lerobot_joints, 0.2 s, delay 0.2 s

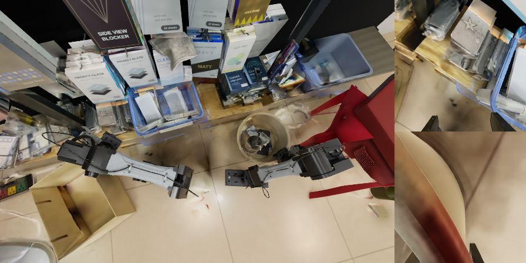R joints -69 111 40 -25 -18 -18, 130 -419 66, 25 22 -94, -74 -58 -33, 17. L joints 78 44 57 -74 26 16, 104 377 368, 51 34 -79, 76 -61 23, 56. Camera -39 9 1031, 29 2 -96, 5 -100 0
{"right_j1.pos": -68.9, "right_j2.pos": 111.4, "right_j3.pos": 40.0, "right_j4.pos": -25.3, "right_j5.pos": -18.2, "right_j6.pos": -18.1, "right_grip.pos": 19, "left_j1.pos": 78.4, "left_j2.pos": 44.5, "left_j3.pos": 57.3, "left_j4.pos": -74.1, "left_j5.pos": 25.7, "left_j6.pos": 16.4, "left_grip.pos": 60}

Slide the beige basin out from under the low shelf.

{"right_j1.pos": -68.8, "right_j2.pos": 111.4, "right_j3.pos": 40.3, "right_j4.pos": -25.5, "right_j5.pos": -18.4, "right_j6.pos": -18.1, "right_grip.pos": 5, "left_j1.pos": 78.4, "left_j2.pos": 44.5, "left_j3.pos": 57.3, "left_j4.pos": -74.1, "left_j5.pos": 25.7, "left_j6.pos": 16.4, "left_grip.pos": 61}
